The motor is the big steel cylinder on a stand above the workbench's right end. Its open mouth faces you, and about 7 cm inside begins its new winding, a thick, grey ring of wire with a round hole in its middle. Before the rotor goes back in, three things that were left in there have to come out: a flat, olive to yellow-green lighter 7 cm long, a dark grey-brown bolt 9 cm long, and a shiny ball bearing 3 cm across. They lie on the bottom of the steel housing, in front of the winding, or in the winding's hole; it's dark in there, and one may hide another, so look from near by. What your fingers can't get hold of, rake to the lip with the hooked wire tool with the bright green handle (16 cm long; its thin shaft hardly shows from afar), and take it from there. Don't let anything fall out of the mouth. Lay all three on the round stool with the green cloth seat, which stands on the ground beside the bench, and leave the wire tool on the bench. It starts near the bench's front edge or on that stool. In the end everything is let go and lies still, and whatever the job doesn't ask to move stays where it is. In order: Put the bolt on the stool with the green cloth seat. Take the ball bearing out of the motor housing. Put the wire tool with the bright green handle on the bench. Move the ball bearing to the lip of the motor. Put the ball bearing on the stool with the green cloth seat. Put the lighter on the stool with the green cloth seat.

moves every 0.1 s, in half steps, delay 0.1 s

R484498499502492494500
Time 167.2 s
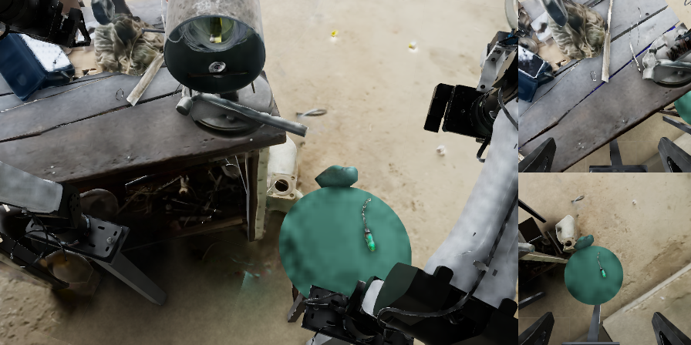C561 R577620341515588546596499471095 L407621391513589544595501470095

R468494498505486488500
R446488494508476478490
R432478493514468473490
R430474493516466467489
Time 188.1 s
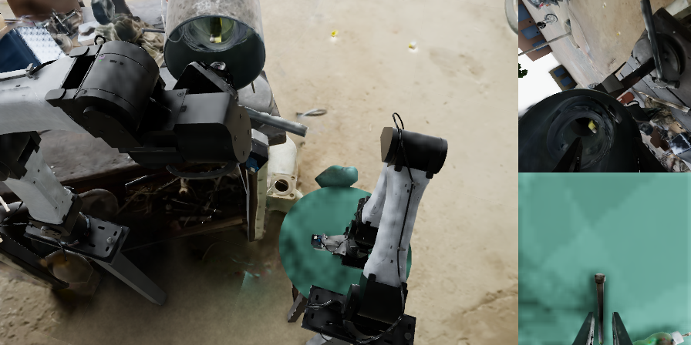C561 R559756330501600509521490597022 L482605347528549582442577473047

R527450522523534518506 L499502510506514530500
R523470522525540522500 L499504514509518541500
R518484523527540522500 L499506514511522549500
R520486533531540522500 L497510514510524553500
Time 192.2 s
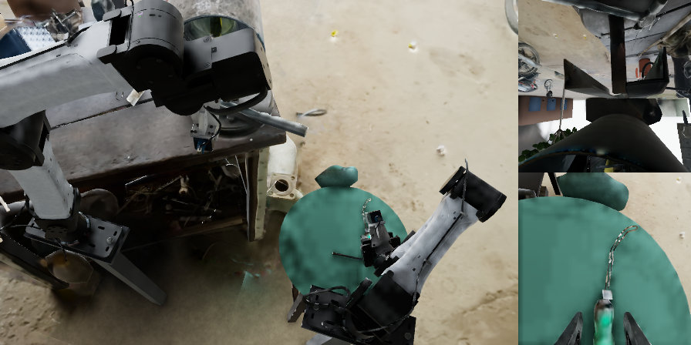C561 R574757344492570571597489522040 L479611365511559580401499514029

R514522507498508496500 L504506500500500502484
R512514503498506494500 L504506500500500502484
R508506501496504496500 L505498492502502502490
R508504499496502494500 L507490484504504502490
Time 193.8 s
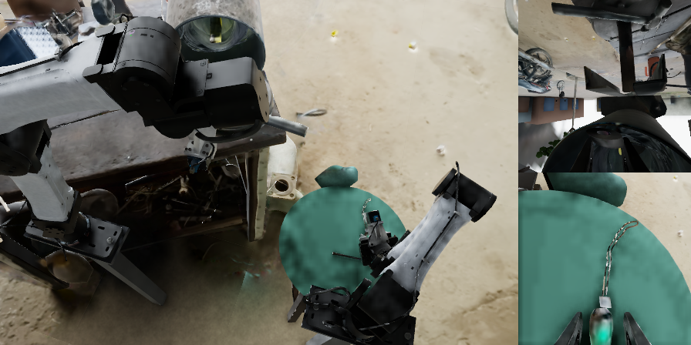C561 R575759345494570571597488520040 L482610356518559579403498524027

R504504496 L498476500503498488490
R504504496 L498476500503498488490
R502504498 L498476500503498488490
R502504498 L498480502503498490490
R504504496 L496484502505498492490
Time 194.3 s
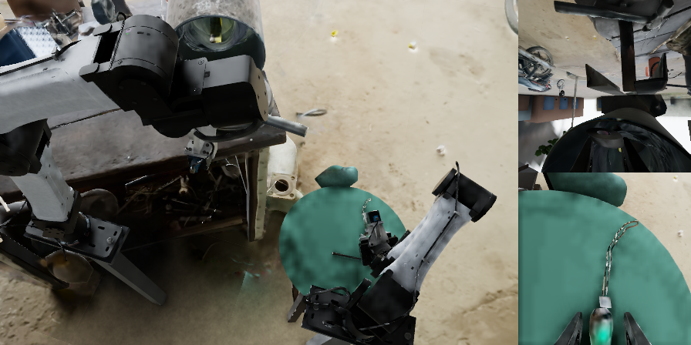C561 R575759345494570571597488520040 L482609355519559579403501523027

R502504496 L496488504504498494490
R502504496 L498490504
R502504496 L500496504
R504504498
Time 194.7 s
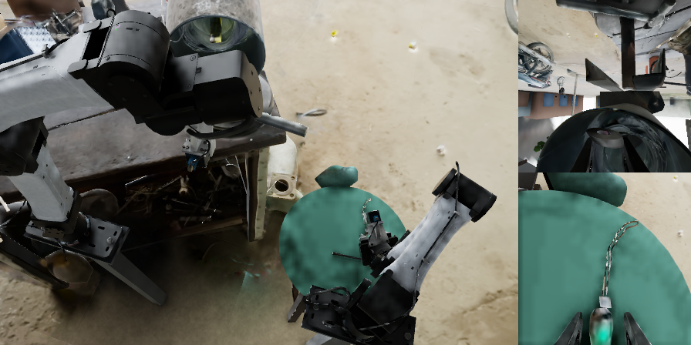C561 R575759345494570571597488520040 L481607355520557580403502523026

R502504496
R502504496 L502504500
R502504496 L502504500
R504504498 L504506500
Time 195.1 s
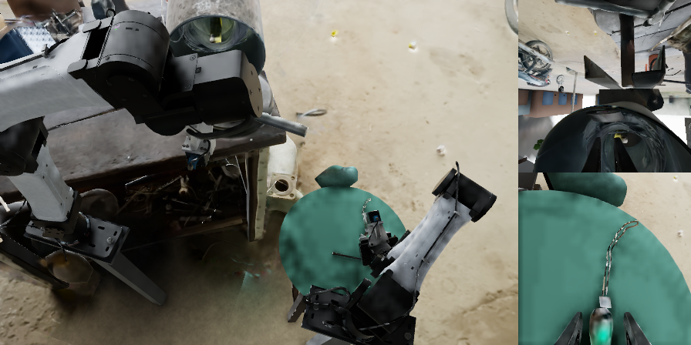C561 R575759345494570571597488520040 L481607356520556580403502522013

R500500500500500500500 L500500500
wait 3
R502502498 L500500500502498500513
R504504494496502500500 L502500502504496498513
R504504494496502500460 L504504504510492497528
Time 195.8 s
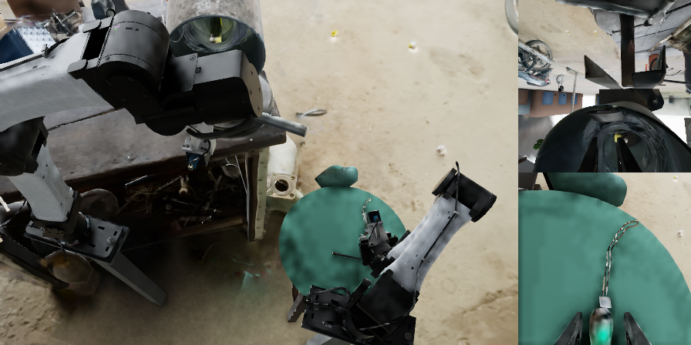C561 R575759345494570571597488520040 L481606356520556581402503522025

R502504496496500500460 L506508506514488495522
R504502498498500498481 L507516509518486495510
R504500500498500498482 L507522511520484495500
R504500500500500498482 L507520509516488497500
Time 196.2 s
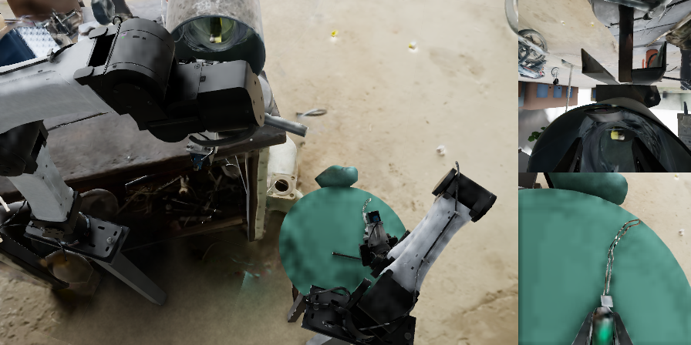C561 R575759345494570571597488520019 L480607357516549586401504516046

L510518507512492497500
L510520505508494499500
L510524503504496500495
L508522501504498500495
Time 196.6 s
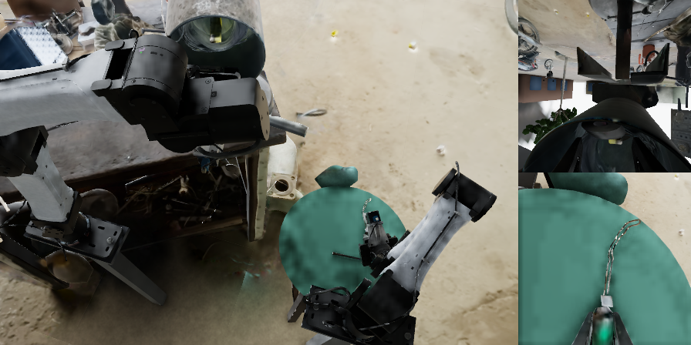C561 R575759345494570571597488520019 L480609358514546588401505513044

L508520501
L506514500
L504506500
L502504500
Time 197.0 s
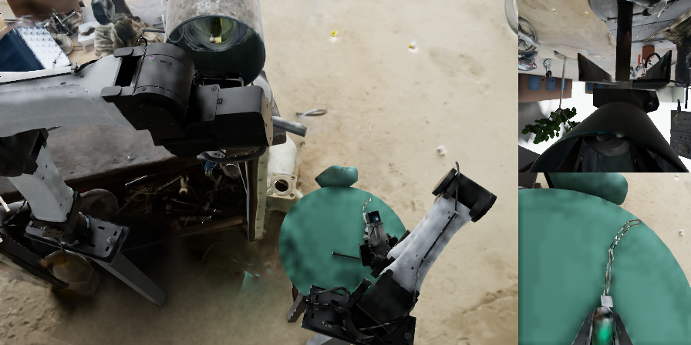C561 R575759345494570571597488520019 L481610358514545588401505513042

L502504500
L500506500
L500504500
hold
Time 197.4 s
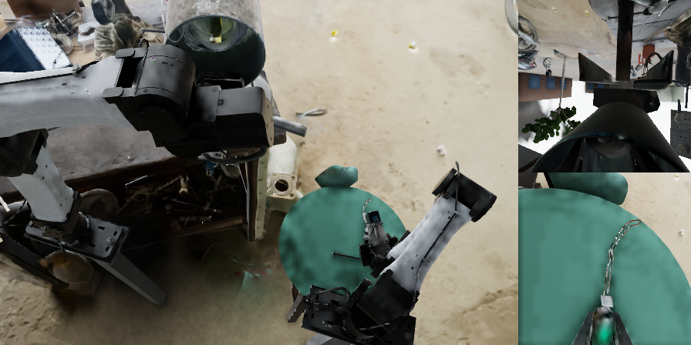C561 R575759345494570571597488520019 L482611358514544589401505513042

hold
hold
R504484498 L498504498502500500500
R506466496 L496506496504500498500
R512438499 L496508496502500498491
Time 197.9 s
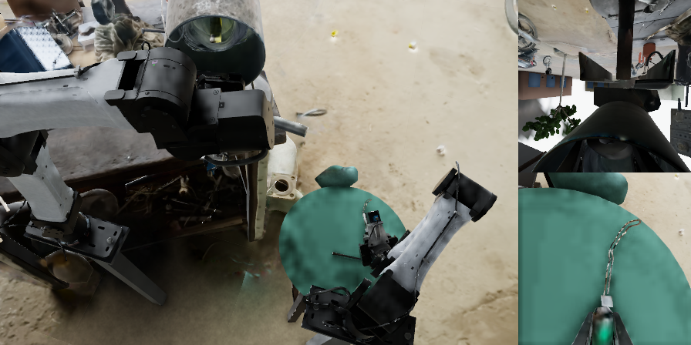C561 R576759344497573569597487519019 L482610358514541590401505513042

R510410505504500502490 L496510496498500500492
R511392515510498503490 L498510498496500500463
R511392521514498505490 L500508498496500500466
R505406516514496507490 L500506498496500502471
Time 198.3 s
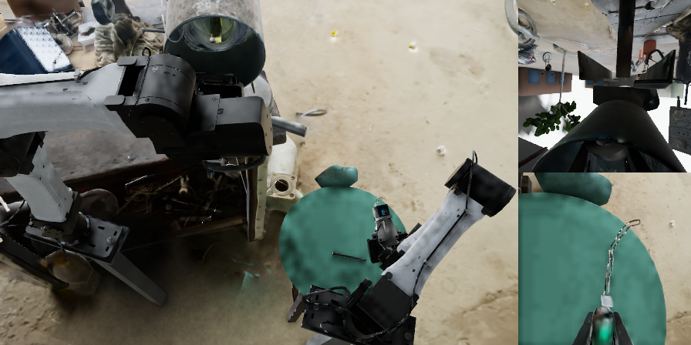C561 R581746343502575566598484515019 L481611358514540590401506513029

R493434512511494509490 L500506498496500502472
R487444509511494511490 L500506498496500502472
R485448509511494511490 L500506498
R487444511513494509490 L500506498
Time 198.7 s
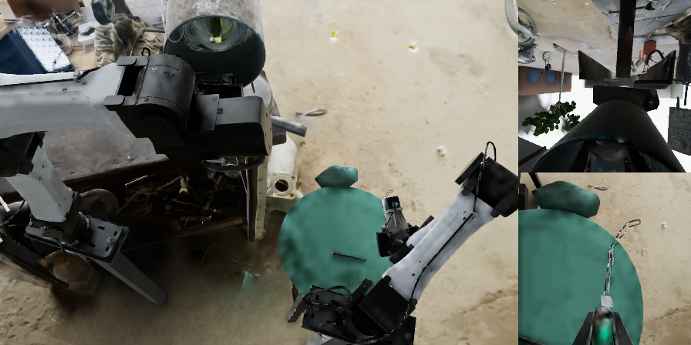C561 R583739343502576565598486514019 L481611358514540590401507512029

R493444516516494507490 L500506498
R489456517516492507490 L500506498
R485468515514492507490 L500506498
R481474515514492507490 L500506498
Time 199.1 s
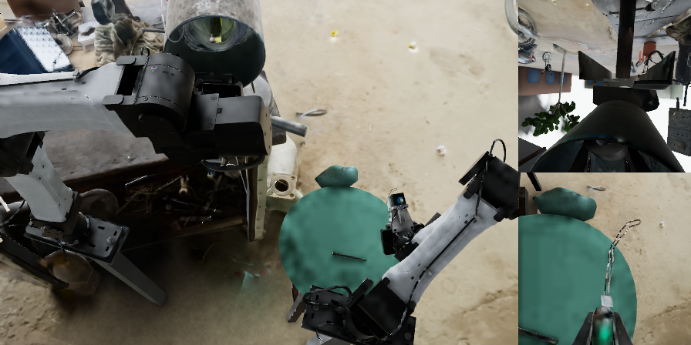C561 R585736343503576565598486512019 L481611358514541590401507512029

R483474517516492507490 L500500502498502504490
R485472519518492505490 L502494504498502506490
R487470519518492505490 L502490506498502506490
R486470521518492505490 L502486506498502506490
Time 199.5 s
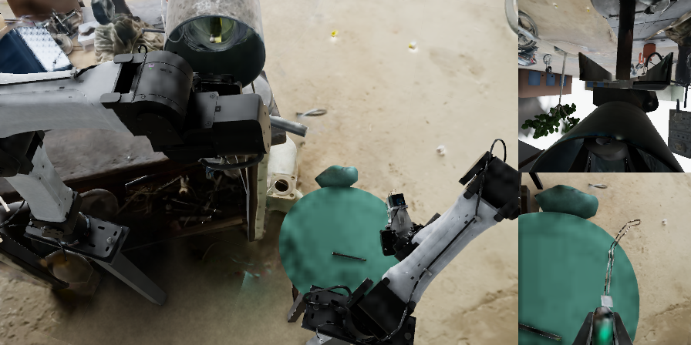C561 R584736342502576565598487513019 L481611357515544588401507513029

R490472523518492503490 L501482512
R493480520514494503490 L501478514
R491488511510494505490 L501480512506500502490
R492494505506496504490 L501482510506500502490
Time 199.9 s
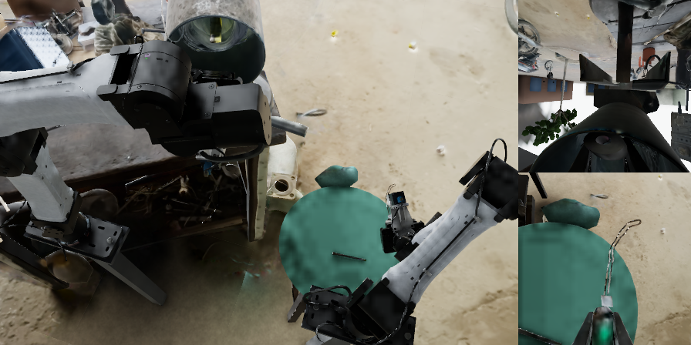C561 R583732345500572570598486515019 L481610357515547587401505514028

R496498502 L503486510508500503490
L503486510508500501490
L503486512508500499490
R500504496 L501486512508498499490
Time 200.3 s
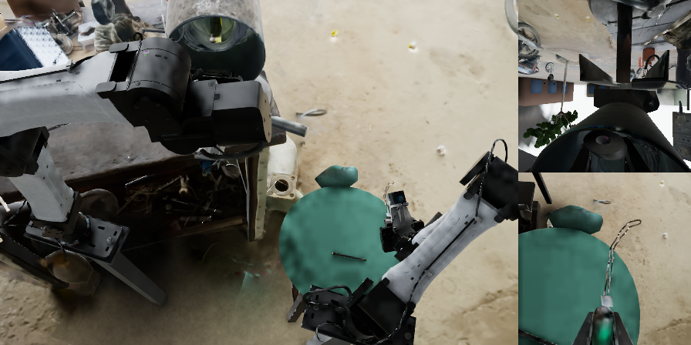C561 R582732345498571571598487516019 L481610357514548587401503514028

R500504496 L503486510508498497490
R500504496 L504486506508498497490
R498504498 L504488504506500496490
R498504498 L502490504506500496490
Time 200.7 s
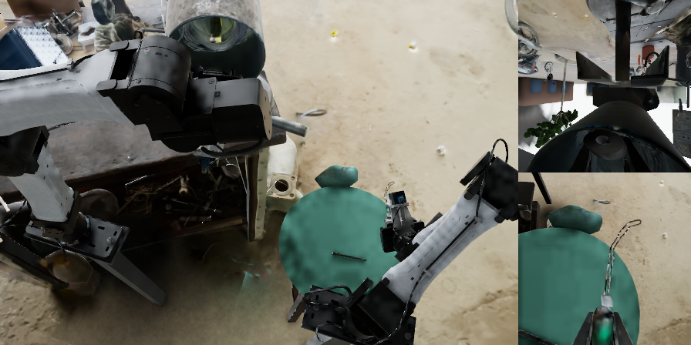C561 R583732345498571571598487516019 L481609358514546588401503514028

R498504498 L502494502
R498504498
R498504498
R498504498
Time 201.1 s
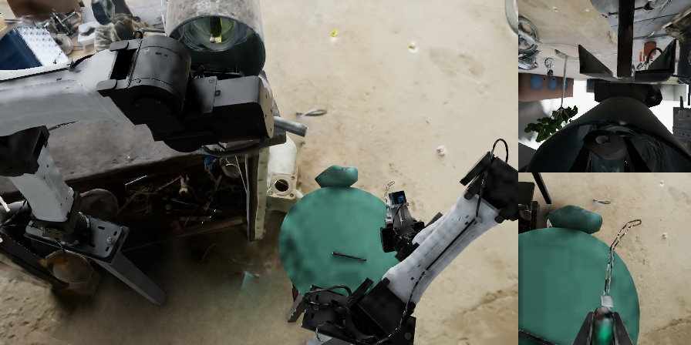C561 R583732345498571571598487516019 L482608359514544589401504514028

R498504498 L496502500
R498504496 L496502500
R500504496
R500504498 L496498498
